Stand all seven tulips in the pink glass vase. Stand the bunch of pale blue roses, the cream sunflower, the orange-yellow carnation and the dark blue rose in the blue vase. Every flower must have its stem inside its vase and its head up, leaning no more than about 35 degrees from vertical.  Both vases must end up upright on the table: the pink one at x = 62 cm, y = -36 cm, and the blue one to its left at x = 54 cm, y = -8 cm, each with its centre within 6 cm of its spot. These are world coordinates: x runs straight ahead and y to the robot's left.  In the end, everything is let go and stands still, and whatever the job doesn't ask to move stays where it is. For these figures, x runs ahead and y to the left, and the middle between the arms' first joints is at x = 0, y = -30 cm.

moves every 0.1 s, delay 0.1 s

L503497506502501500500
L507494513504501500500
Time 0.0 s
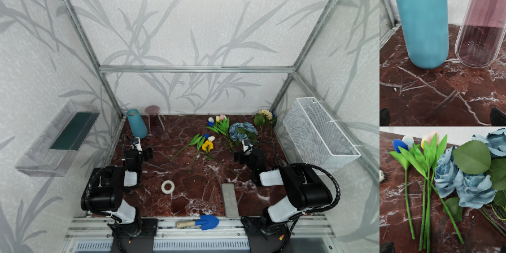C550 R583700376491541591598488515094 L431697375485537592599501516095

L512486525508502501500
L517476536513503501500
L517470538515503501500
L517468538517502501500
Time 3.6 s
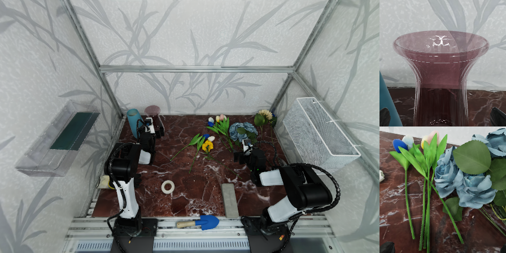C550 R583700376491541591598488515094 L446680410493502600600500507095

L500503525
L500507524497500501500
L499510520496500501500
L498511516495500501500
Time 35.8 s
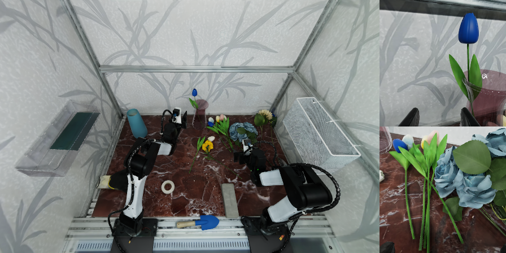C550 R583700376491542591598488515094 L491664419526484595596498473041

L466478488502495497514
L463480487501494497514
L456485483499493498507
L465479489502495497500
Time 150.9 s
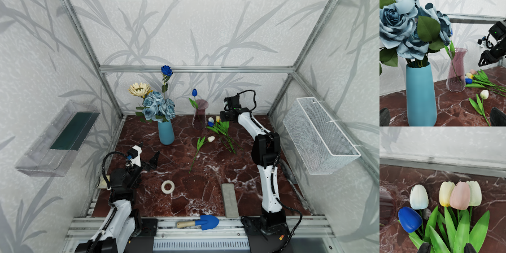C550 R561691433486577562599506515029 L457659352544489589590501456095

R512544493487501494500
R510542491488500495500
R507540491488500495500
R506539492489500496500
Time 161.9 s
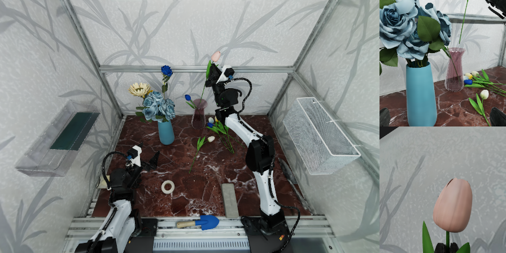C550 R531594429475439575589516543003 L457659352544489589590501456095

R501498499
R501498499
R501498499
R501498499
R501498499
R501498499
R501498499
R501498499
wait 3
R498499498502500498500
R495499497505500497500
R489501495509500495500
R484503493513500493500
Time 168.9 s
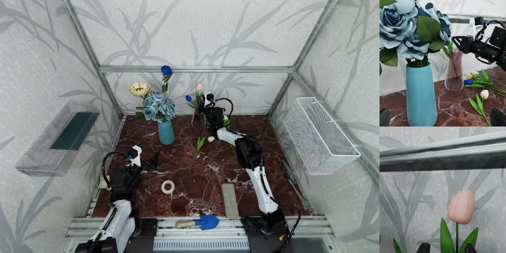C550 R519652439459474588590504543030 L457659352544489589590501456095

R526487469496497494500
R526491474493496491500
R529500482489496488500
R529513485485496486500
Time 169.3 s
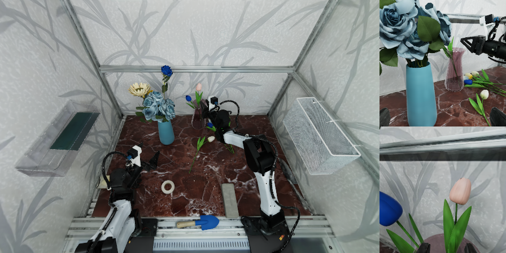C550 R525653430454484587589501546030 L457659352544489589590501456095

R525525487482495484500
R522533487480494483500
R520537487479493482500
R521538486478493482500
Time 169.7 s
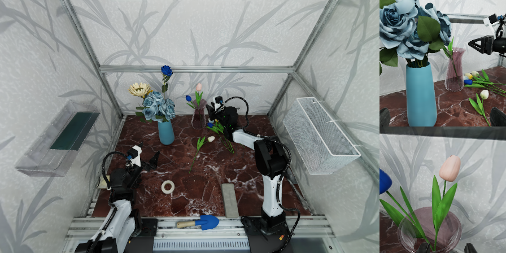C550 R533658427450504587586495550030 L457659352544489589590501456095

R521537486478494482496
R521535486479494482500
R520531488480494483500
R520525489481494483500
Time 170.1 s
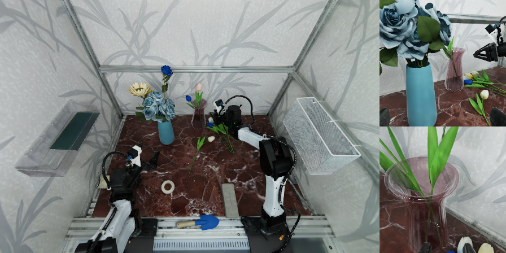C550 R539672424449533580582491556027 L457659352544489589590501456095

R520526490481494483500
R520533489480494483500
R520544488478494482500
R521555487475494482500
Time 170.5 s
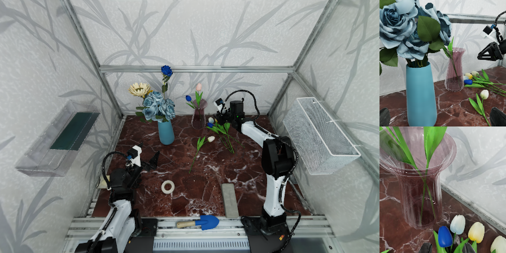C550 R545675424452551571577486562027 L457659352544489589590501456095

R522559486473494481500
R524557485474495481500
R524551485475495481500
R524546484477496483500
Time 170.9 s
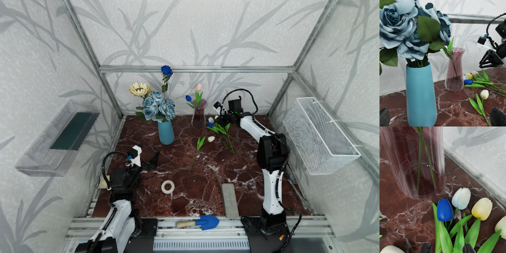C550 R549688423459572556571487569027 L457659352544489589590501456095

R521539484480497485500
R520535483482498487500
R518530485484499489500
R517526487487499491500
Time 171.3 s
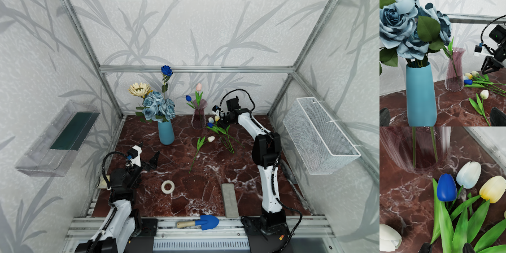C550 R553696421467584543566488574027 L457659352544489589590501456095

R516523488488500492500
R515522489489500493500
R513518492491500494500
R512518491491500494500
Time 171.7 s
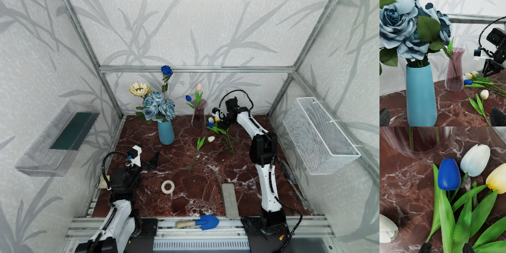C550 R555700420472589536564490576027 L457659352544489589590501456095

R512518491491500494500
R512518492491500494500
R511516492492501496500
R510514491493501497500
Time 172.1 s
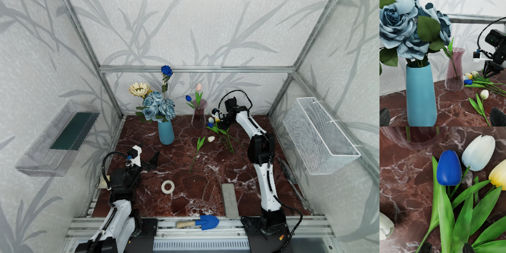C550 R556702420475591533563490577027 L457659352544489589590501456095

R509512491494501497500
R509510493495501498500
R508510494495501498500
R508510494496501498500
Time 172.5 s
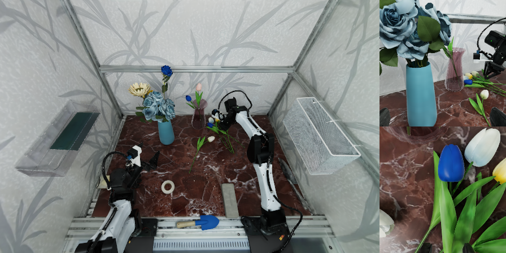C550 R557703419476592531563491577027 L457659352544489589590501456095

R507509496496501498500
R505507496
R502506497
R500502498
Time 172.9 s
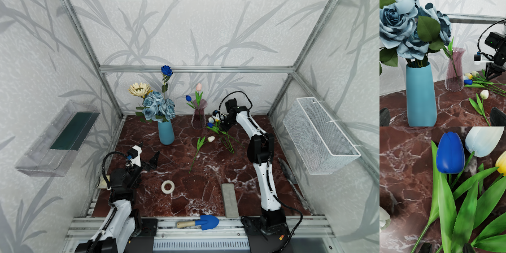C550 R559705418478593528564492577027 L457659352544489589590501456095

hold
R499498501
R499498501
R499498501
R499498501
R499498501
R499498501
R499498501
R499498501
R499500503
R500503504
R499509506
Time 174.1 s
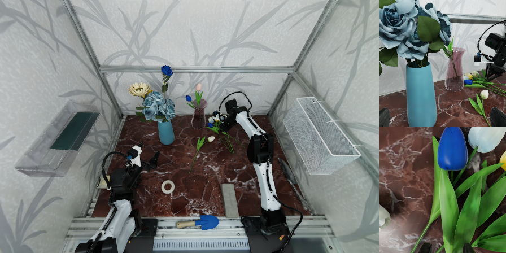C550 R559705418478594527564493577027 L457659352544489589590501456095

R499517507500501501500
R499522507
R499522507
R499518507
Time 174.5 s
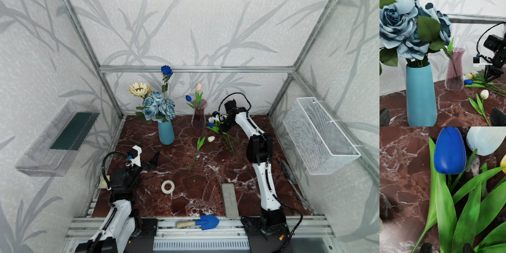C550 R559709419478594527563492577027 L457659352544489589590501456095

R499512506
R499510505
R499509506
R499510506
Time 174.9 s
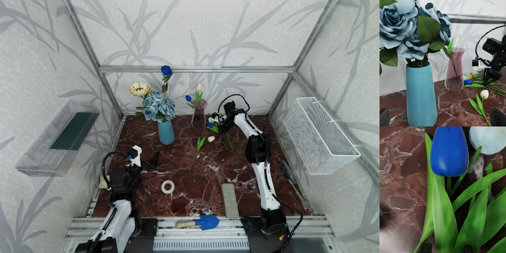C550 R559712420478594527563493577027 L457659352544489589590501456095

R498511505
R499511504
R499510504
R499507504501501501495
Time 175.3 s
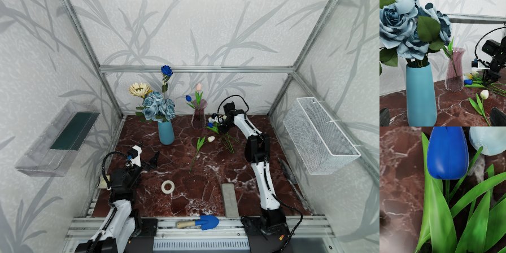C550 R558714421478594527563492577027 L457659352544489589590501456095

R499505503501501501495
R499505502500501500494
R499505500499501500494
R500506499499501500494
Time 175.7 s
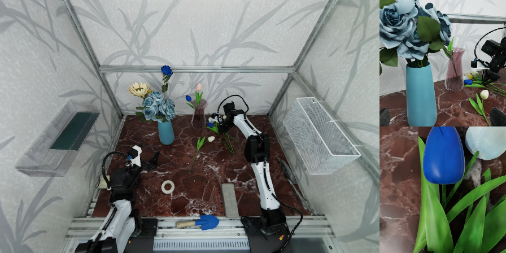C550 R558714422478593529564491577019 L457659352544489589590501456095

R500506499499501500494
R500506499499501500494
R500506499499501500495
R501506499499501500495
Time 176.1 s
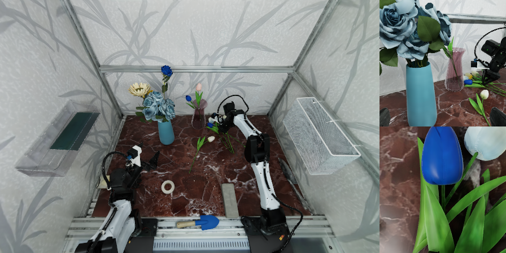C550 R558715422478593529564491577010 L457659352544489589590501456095

R501505498498501500495
R500504498499501500495
R500503498
R500503498
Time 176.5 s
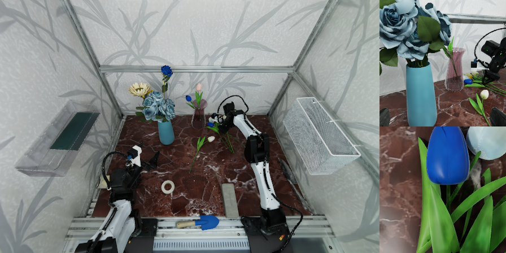C550 R558715423478593529564491576003 L457659352544489589590501456095

R501503497
R502502496
R502502496498500499507
R501502496
R501502496
R501501497
R501501498
R501501498
R501501498
R501501498
R500501498
R500501498
R500501498
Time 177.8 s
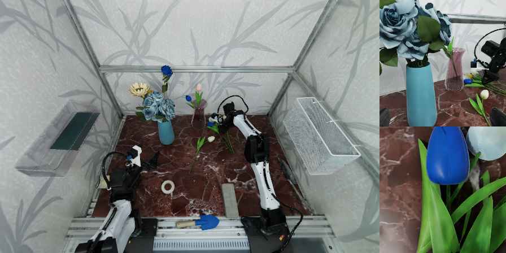C550 R558715423477593530565491576003 L457659352544489589590501456095

hold
hold
R501496500
R501490499501500500500
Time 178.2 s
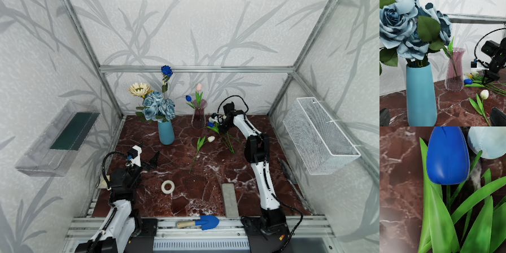C550 R558715422478593529565492576003 L457659352544489589590501456095

R503476499505501502500
R505461499509501504500
R508444499516502508500
R510426507524503512500
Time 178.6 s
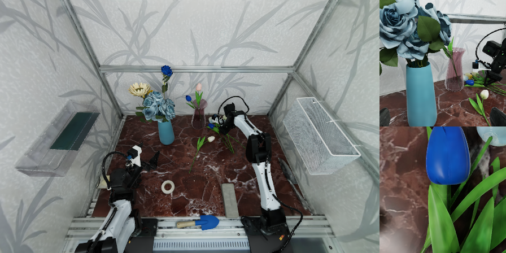C550 R560715418479594526565494576003 L457659352544489589590501456095

R506427519526502512500
R497431531526501511500
R492426532530500512500
R493422522531501514500
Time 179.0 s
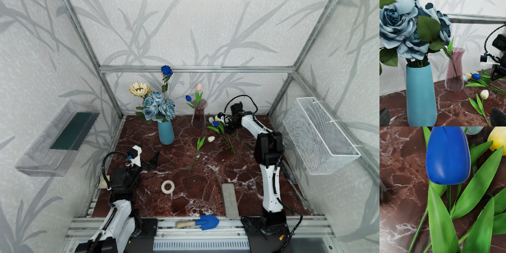C550 R565706416476591535568490572003 L457659352544489589590501456095

R494426518527500513500
R492428524526499511500
R492419527530500513500
R492414520532501515500
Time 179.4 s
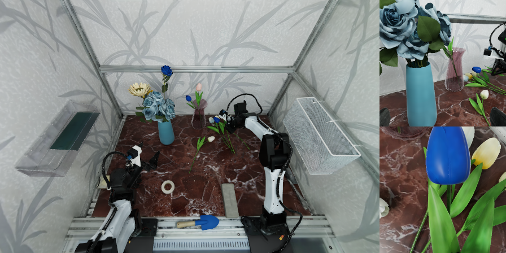C550 R564698416471584545570487570003 L457659352544489589590501456095

R492421516529500513500
R492426520527499511500
R489417522530499512500
R487411516533500513500
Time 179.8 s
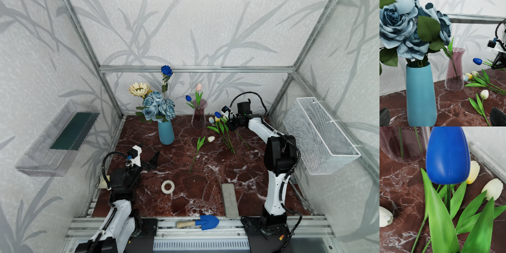C550 R564689417466576556572483567003 L457659352544489589590501456095

R488418513529499512500
R489422514527499510500
R486413515530498511500
R487426511526498510500
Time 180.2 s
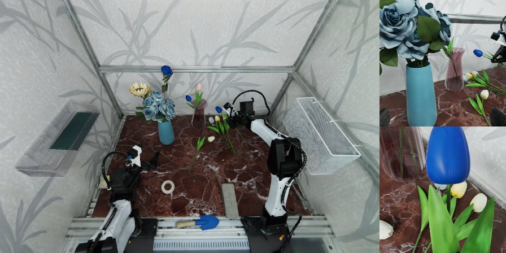C550 R563680419463565566575479562003 L457659352544489589590501456095

R484412509530498512500
R485418509528498510500
R486426507525498508500
R480415506529497510500
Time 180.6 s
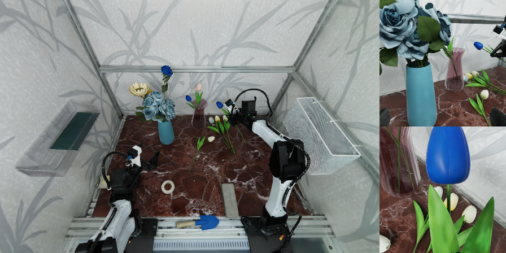C550 R562673420462557573577477559003 L457659352544489589590501456095

R482424504526497509500
R484430503524497508500
R481415502529498509500
R484421501526498509500
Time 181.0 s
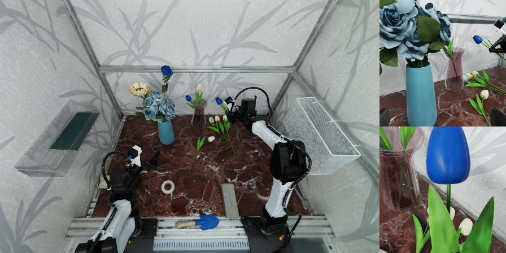C550 R559667421460549577578475557003 L457659352544489589590501456095

R486425500524498508500
R482413500529498509500
R486420500527498508500
R487425498525498507500
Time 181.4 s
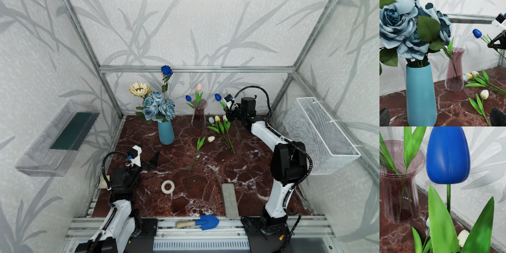C550 R556660422458541581579473555003 L457659352544489589590501456095

R483413497529499509500
R486419496527499509500
R488424495524499508500
R484413494529499510500
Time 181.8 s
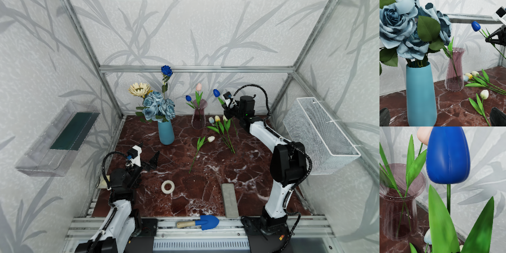C550 R552654423456532584580471553003 L457659352544489589590501456095

R487418494527499509500
R489423493525498508500
R484412492529498510500
R488416492527499509500
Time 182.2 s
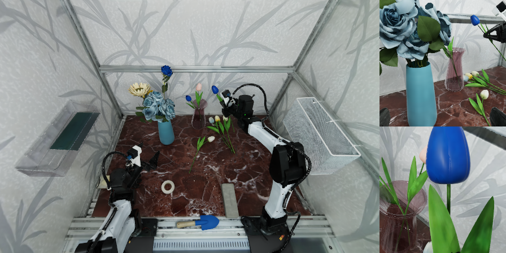C550 R549648424455524586581469550003 L457659352544489589590501456095

R489420491525499509500
R493427491522499507500
R488414491528499510500
R488415491528499510500
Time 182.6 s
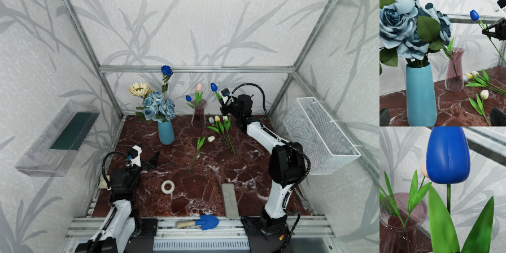C550 R547644424455518587581468549003 L457659352544489589590501456095

R489418491526498509500
R494427490523498508500
R488417491527499510500
R489421491526499510500
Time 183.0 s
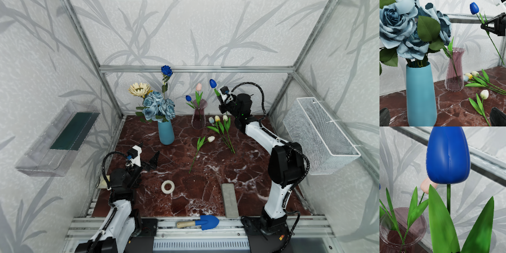C550 R544638424454509588582467546003 L457659352544489589590501456095

R490425491525499509500
R484423491528499511500
R478417492532499514500
R480421491530499513500
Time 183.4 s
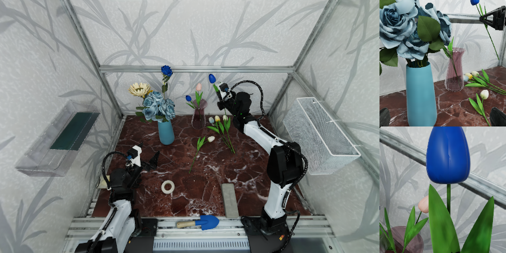C550 R540630425454498589584466543003 L457659352544489589590501456095

R477418487532498514500
R489426485528499512500
R485420486532500515500
R480422484534499517500
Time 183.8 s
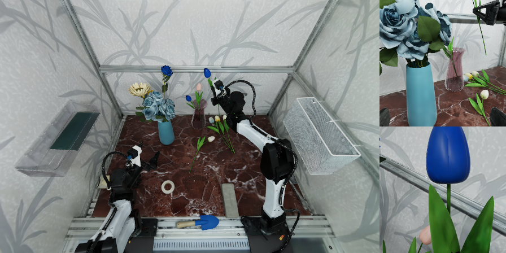C550 R532622427453482587585465539003 L457659352544489589590501456095

R483429483530499515500
R482433480531499516500
R488436479529500516500
R491436479529500517500
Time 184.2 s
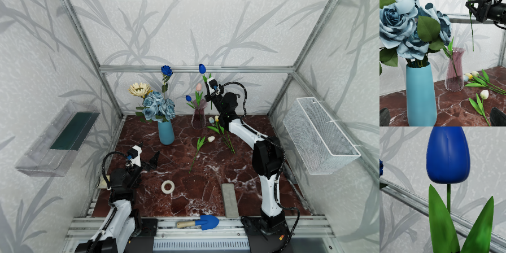C550 R523615430456462581588467533003 L457659352544489589590501456095

R494444477526499515500
R498447476524499513500
R500448476522500512500
R503450475520500511500
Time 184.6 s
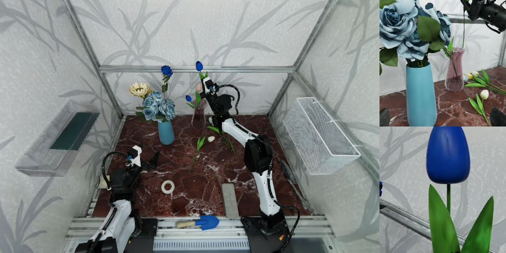C550 R519612430458452577590469530003 L457659352544489589590501456095

R501453474519499511500
R500456475519499511500
R499458476519499510500
R501461477517499509500
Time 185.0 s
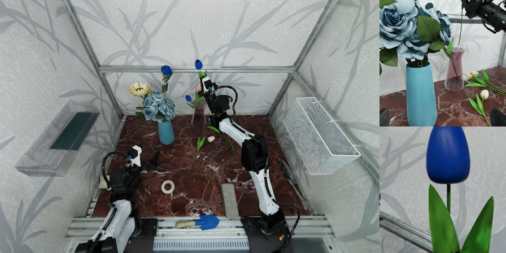C550 R517609430460445573592471528003 L457659352544489589590501456095

R504462476515500508500
R507460476514500508500
R507459475514500507500
R507460475514499507500
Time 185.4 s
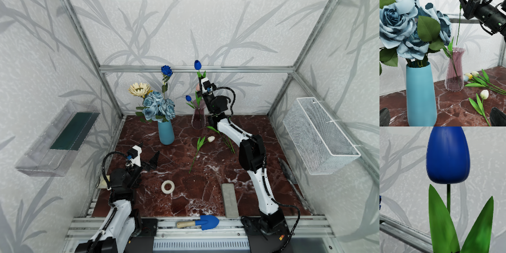C550 R516609430461443572592472527003 L457659352544489589590501456095

R506461476513499507500
R506464477512499506500
R506469480510500505500
R506477485508500504500
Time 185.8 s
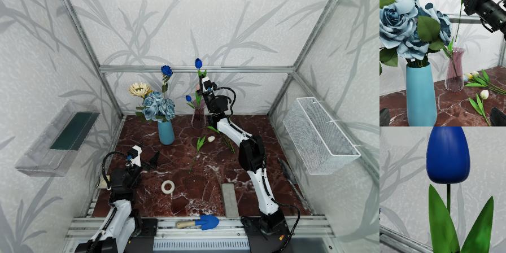C550 R516605428463437569593474526003 L457659352544489589590501456095

R506482489505500503500
R505485492504500502500
R504488495
R503490496
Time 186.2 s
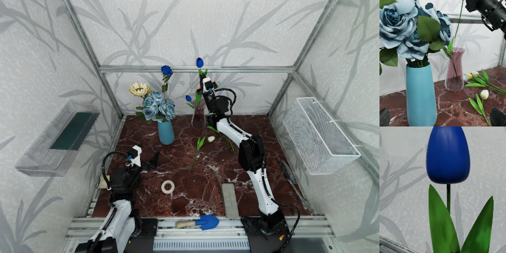C550 R517602425464433565593475525003 L457659352544489589590501456095

R503492498
R502496499
hold
R500503502
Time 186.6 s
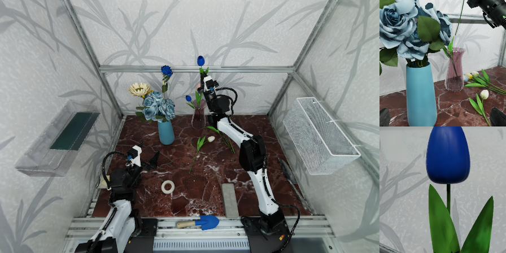C550 R518599424465431564594475525003 L457659352544489589590501456095

R499504503
R499504503
R499504503
R499504503
R499504503
R499504503
R499504502
R499507504497500499509
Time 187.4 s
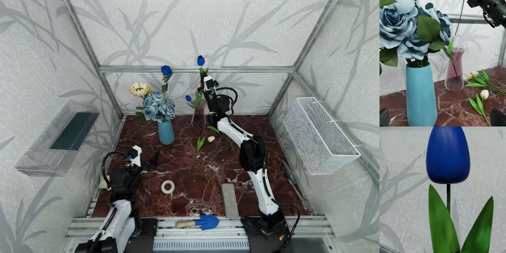C550 R518599424465432564594475525003 L457659352544489589590501456095

R498511506496501499500
R497519511493501498500
R496527516490501498500
R495537522486502497500
